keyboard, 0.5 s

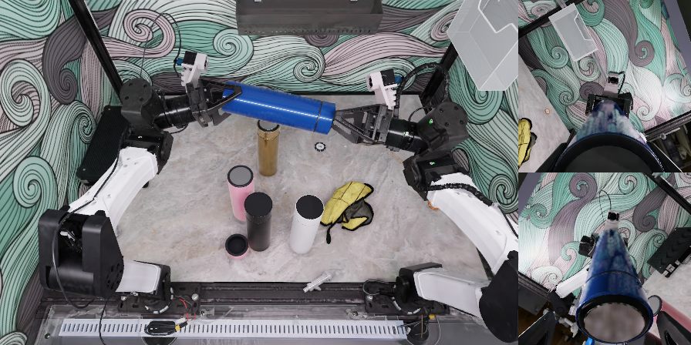R 147 468 433, -97 -12 21, 3 81 59, 88. L -52 455 483, 98 -10 20, 0 -89 -46, 65. Camera 858, -1 83 55, 100 1 0

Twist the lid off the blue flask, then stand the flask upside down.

L> w1 x18
